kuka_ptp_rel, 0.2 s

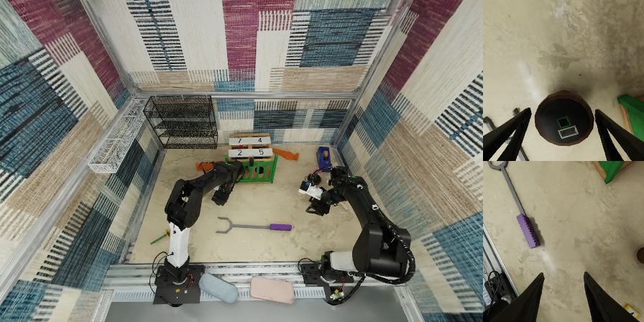R joints -9 79 59 -66 -27 -67, 247 -266 119, 12 43 -89, 86 -49 -12, 57. L joints -32 117 90 -66 -15 -99, 343 146 50, 8 25 -96, 92 -38 -2, 92. Camera -124 30 897, 64 1 -77, -1 -100 -2

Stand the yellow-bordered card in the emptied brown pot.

R: PTP_REL {A1 -2.58, A2 2.70, A3 3.75, A4 -1.43, A5 3.19, A6 1.07}
R: GRIP(58.2)
L: PTP_REL {A1 -0.45, A2 -0.03, A3 2.06, A4 -2.80, A5 -0.04, A6 -0.36}
L: GRIP(92.6)
